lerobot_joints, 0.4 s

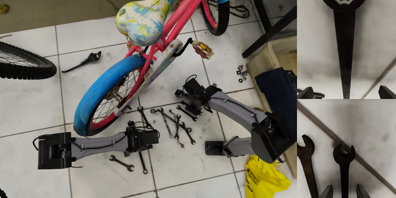R joints 37 96 53 -48 1 -20, 208 -229 14, -2 -1 -100, 83 -55 -1, 32. L joints -83 108 69 -49 18 -102, -4 49 26, -29 -7 -96, 31 -95 -3, 89. Camera 64 10 881, 21 -1 -98, 1 -100 1
{"right_j1.pos": 37.0, "right_j2.pos": 95.6, "right_j3.pos": 53.2, "right_j4.pos": -47.9, "right_j5.pos": 0.8, "right_j6.pos": -19.7, "right_grip.pos": 35, "left_j1.pos": -82.8, "left_j2.pos": 107.5, "left_j3.pos": 69.1, "left_j4.pos": -48.9, "left_j5.pos": 17.7, "left_j6.pos": -101.8, "left_grip.pos": 96}

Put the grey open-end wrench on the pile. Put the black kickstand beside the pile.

{"right_j1.pos": 37.0, "right_j2.pos": 95.6, "right_j3.pos": 53.2, "right_j4.pos": -48.0, "right_j5.pos": 0.8, "right_j6.pos": -19.7, "right_grip.pos": 36, "left_j1.pos": -86.8, "left_j2.pos": 99.8, "left_j3.pos": 80.0, "left_j4.pos": -61.3, "left_j5.pos": 9.3, "left_j6.pos": -99.9, "left_grip.pos": 100}
